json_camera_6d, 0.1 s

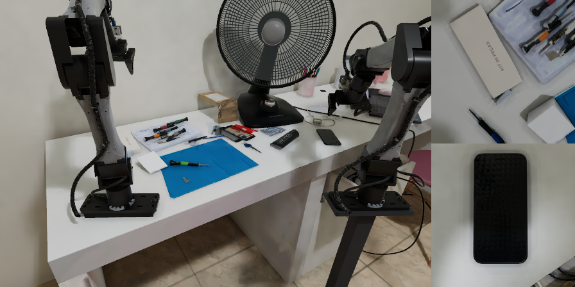R 471 -113 980, 3 53 85, 100 4 -6, 92. L -309 -226 816, -3 56 83, 100 1 3, 93. Camera 514, 1 -88 -48
{"right": {"position": [0.471, -0.113, 0.980], "rotation": [0.063, -0.846, 0.529, 0.998, 0.037, -0.058], "gripper": 0.092}, "left": {"position": [-0.309, -0.226, 0.816], "rotation": [-0.005, -0.829, 0.560, 1.000, 0.012, 0.026], "gripper": 0.093}}

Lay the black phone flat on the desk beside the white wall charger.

{"done": true}
